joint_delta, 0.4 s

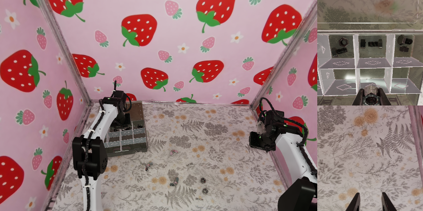R joints -13 94 81 -58 1 0, 357 -394 161, 31 -8 -95, -25 -97 0, 31. L joints -5 126 117 -70 -1 -16, 467 266 120, 19 1 -98, 19 -98 3, 23. Camera -55 53 890, 67 2 -75, 3 -100 0

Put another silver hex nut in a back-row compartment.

R500500500500500500501 L589634697420491583477
